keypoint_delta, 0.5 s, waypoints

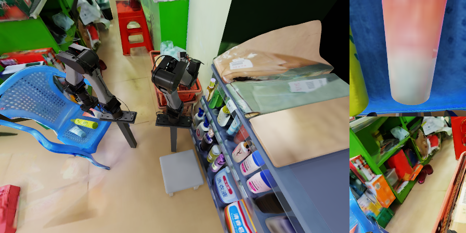R -32 620 791, -75 7 66, 62 45 64, 63. L -516 829 606, 5 100 -1, 41 -1 91, 60. Camera 786, 0 83 56, 100 0 0

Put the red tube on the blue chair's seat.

R500500500497498497503502503 L499472500501500498502499497
